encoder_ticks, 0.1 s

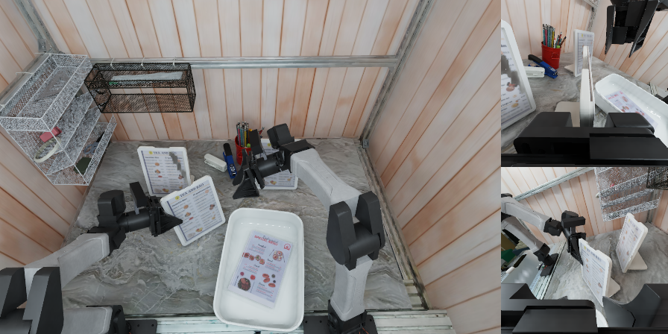R joints 20 109 95 -45 -68 -39, 338 -25 212, -14 94 -32, 95 4 -30, 62. L joints -1 77 31 12 57 12, 292 164 112, 44 -85 -30, -80 -52 29, 12. Camera -116 -65 877, 63 0 -78, -2 -100 -1
2274,3293,3129,1535,1272,1600,62,2042,2927,2402,2180,2701,2190,12

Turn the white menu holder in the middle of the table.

2274,3293,3129,1535,1272,1600,62,2091,3063,2593,1809,2865,2549,0
